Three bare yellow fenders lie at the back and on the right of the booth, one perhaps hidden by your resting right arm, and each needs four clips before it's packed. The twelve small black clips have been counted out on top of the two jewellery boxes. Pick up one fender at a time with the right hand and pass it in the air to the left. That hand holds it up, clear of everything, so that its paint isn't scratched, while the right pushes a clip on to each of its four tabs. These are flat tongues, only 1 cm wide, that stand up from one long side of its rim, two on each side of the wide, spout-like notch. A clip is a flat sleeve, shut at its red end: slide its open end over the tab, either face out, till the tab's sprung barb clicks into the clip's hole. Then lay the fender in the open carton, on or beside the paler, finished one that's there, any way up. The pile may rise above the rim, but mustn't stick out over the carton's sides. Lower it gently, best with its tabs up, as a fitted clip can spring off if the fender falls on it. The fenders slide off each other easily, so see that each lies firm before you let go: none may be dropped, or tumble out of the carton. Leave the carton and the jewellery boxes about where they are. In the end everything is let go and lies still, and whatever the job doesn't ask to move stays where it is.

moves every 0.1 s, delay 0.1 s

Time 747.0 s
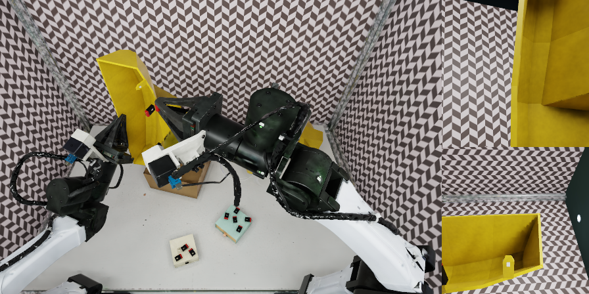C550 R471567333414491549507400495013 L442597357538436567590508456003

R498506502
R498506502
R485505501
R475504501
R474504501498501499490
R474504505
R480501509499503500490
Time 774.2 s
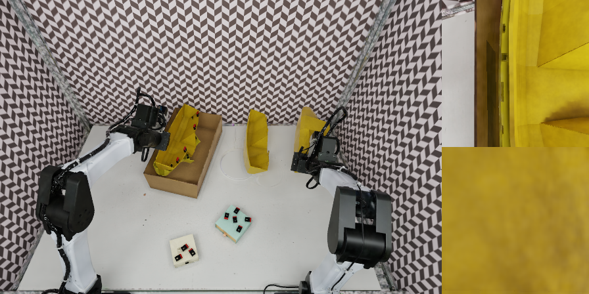C550 R575689392505571570599507485084 L442679409511575566596510473043

R478486478500498504490 L505463488518509501500
R479490477499498505490 L505466488518509501500
R478490475499498505490 L505472486517509501500
R474485470499498505490 L505477478517511502500
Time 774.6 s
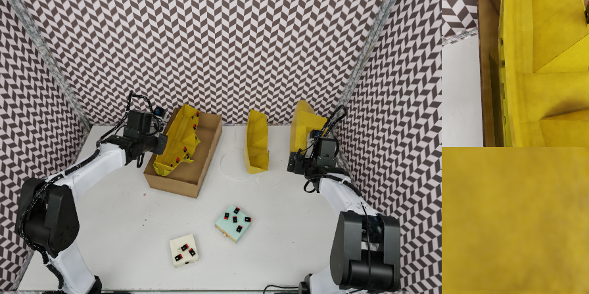C550 R568682386501569573599510488084 L442672405515565575593516468043

R478485478500498504490 L506476483515509501500
R479484479500498504490 L506471484517510501500
R479487476499499505490 L506471483518510501500
R475487470498498505490 L505473477518511502500
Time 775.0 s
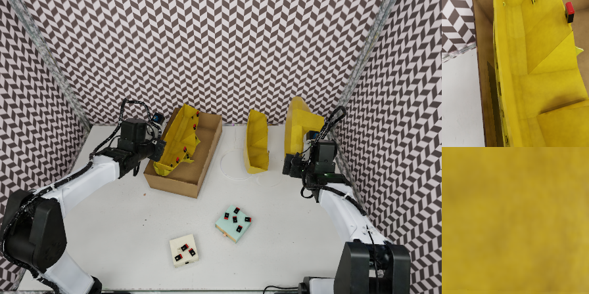C550 R560674379497565576599514493084 L443669399520556580590522462043

R481490476498499504490 L506475482516510502500
R482489477498499504490 L506473483517510502500
R481490475497499504490 L506474481518511502500
R476488471497498505490 L505476475518512502500
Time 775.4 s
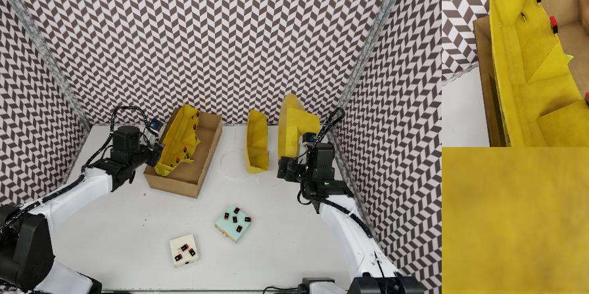C550 R553667372490562578598518498084 L443665394525547585586530458043

R482491476497499503490 L506476480515510501500
R484491477497500504490 L506473481516510501500
R483492476496500504490 L505474479517510502500
R478487472496499504490 L504478474518511502500
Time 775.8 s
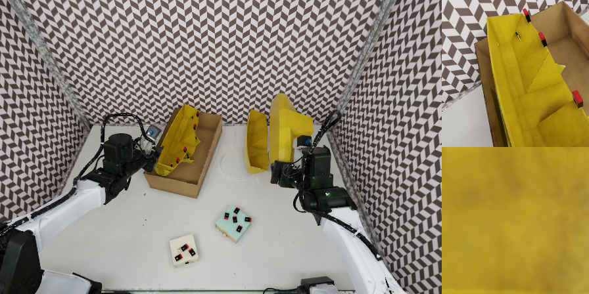C550 R545662365483560578597523503084 L444660388531537587581537455043

R484488479497499503490 L503480479515509502500
R484485480497499504490 L504478480516510502500
R482483479497499505490 L504477478517510502500
R476479475497497505490 L503478473518511502500
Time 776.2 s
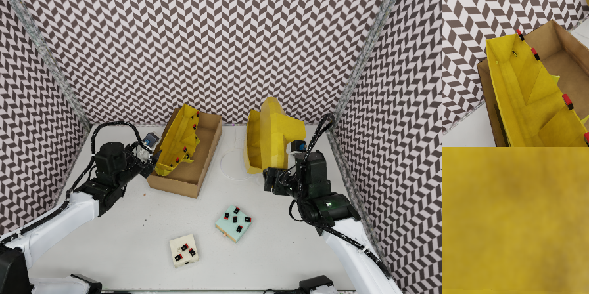C550 R537658357476561576596527508084 L445657382538528588576544453043

R482481480498498504490 L502480478515509502500
R483483481497499505490 L502478479516509502500
R481486479495498505490 L502479477516510502500
R475485474493496506490 L501482473517511503500
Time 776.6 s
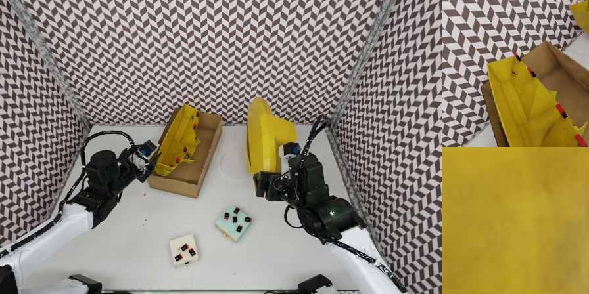C550 R528653350466560573593534515084 L446652377545518587571552452043

R482486480495497505490 L501483478514509502500
R483487480494498506490 L502482477515509502500
R480488479493496506490 L502483475516510503500
R473487474492493507490 L502484471517511503500
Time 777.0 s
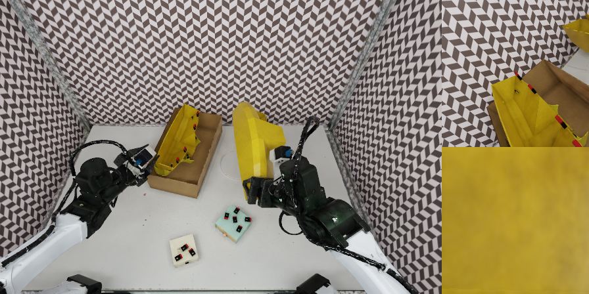C550 R520649342456560567589541521084 L446648371552509585566559453043

R480489481494495506490 L501485477514509503500
R479490481492495507490 L503483475516510503500
R476490479489493508490 L503484472517511503500
R473487477489492509490 L502486470517511503500
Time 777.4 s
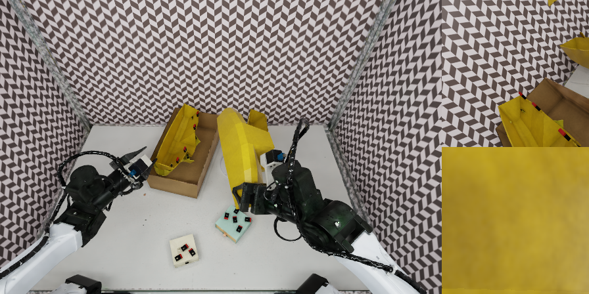C550 R512646335447560559583549525084 L446644365559500581560567456043

R470484475488489511490 L503482465519512504500
R470485472486488512490 L503479461522514505500
R476488478488491509490 L503484467518512504500
R476487478486490510490 L504485465519513505500
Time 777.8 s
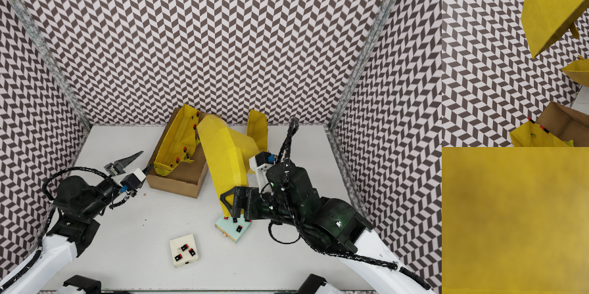C550 R503641327433558546573561529084 L446637356568488573553576463043

R475485477484488512490 L505485462520514506500
R474482475482486514490 L504484457522516506500
R475480474481485515490 L505481453524517506500
R477479475480485516490 L506482452525518507500
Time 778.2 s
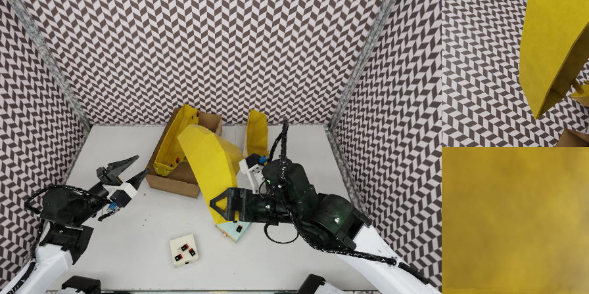C550 R496638320421555529561574527084 L447631346577478560545585472043

R479478476480485517490 L506484452524518507500
R481477478481485517490 L505485453524517507500
R482476480483485516490 L505487456521516506500
R484479485486487514490 L504492463516513505500
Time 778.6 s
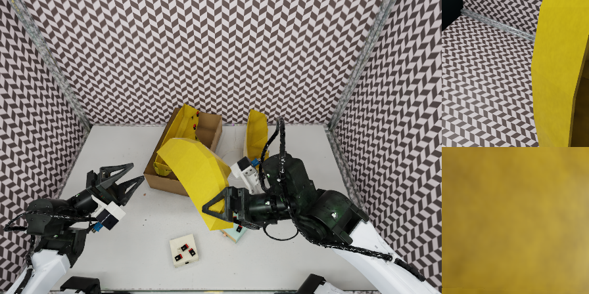C550 R491633313411546509546587518084 L448624335587471540536592488043

R485480486487488513490 L503495468513511504500
R486481487488489512490 L502497473510510503500
R488484489488489511490 L501498476508508503500
R490489492490491508490 L501501483504506502500
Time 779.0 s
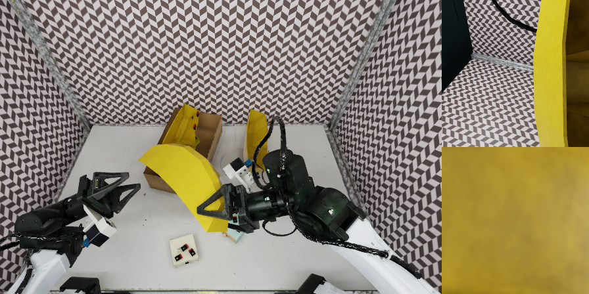C550 R488627309406535495534593511084 L449620326591469526532595500043

R491493494491492506490 L500503489501504501500
R491495494492493506490 L500505494
R491495494492493506490 L499506498497501500500
R491495493492493506490 L499506500496500500500
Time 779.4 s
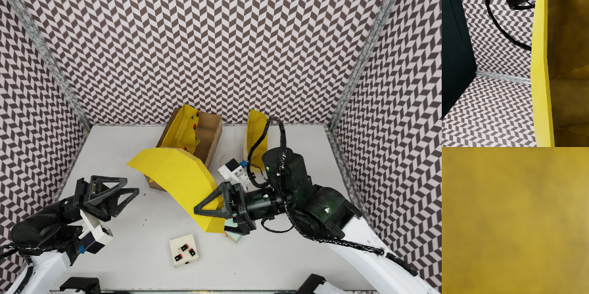C550 R486625307405528488528596505084 L450619323593469521531595504043

R492492493493493506490 L499507501495500499500
R493493495494494505490 L499506501496500499500
R494495496496495503490 L499505501496500499500
R495498497498496502490 L499502500
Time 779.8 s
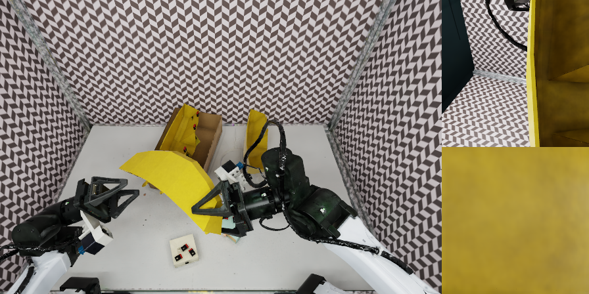C550 R485623306404523484523597501084 L449620323593469522531595501043

R496500498499496501490
R496501499499497500490
R497502499499497500490
R497502499
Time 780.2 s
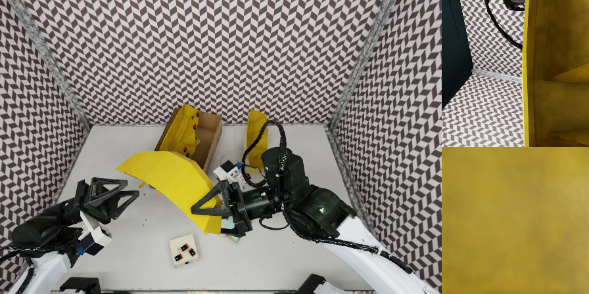C550 R485623306404522482522597500084 L449620323593469522531595500043

R498501499
hold
hold
hold
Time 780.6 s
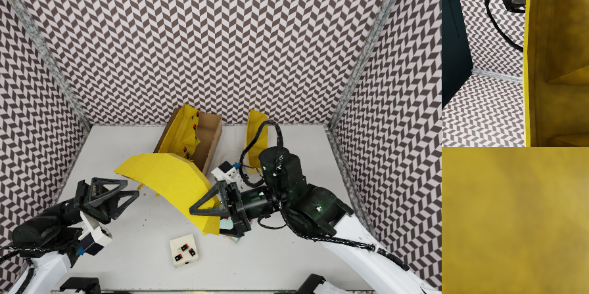C550 R484623305404522480522598500084 L449620323593469522531595500043

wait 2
L503500502
L507501502499500500500
L513501504
L517500505498499499500
